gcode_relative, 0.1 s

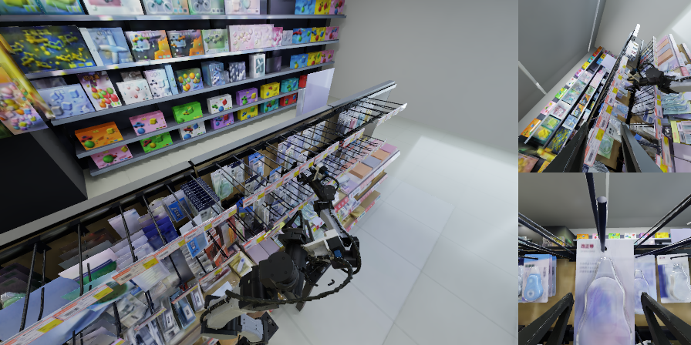R 294 -354 482, 84 -3 53, -3 -100 -1, 89. L 29 16 636, 50 -85 13, -38 -35 -86, 45. Camera -133 322 1082, 58 -51 -64, -66 -75 0

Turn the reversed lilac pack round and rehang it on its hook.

T1 G91 G1 X-14.2 Y0.6 Z-2.0 A0.1 B0.1 C0.4 S90.8
T2 G91 G1 X0.0 Y0.0 Z0.0 A0.0 B0.0 C0.0 S44.9
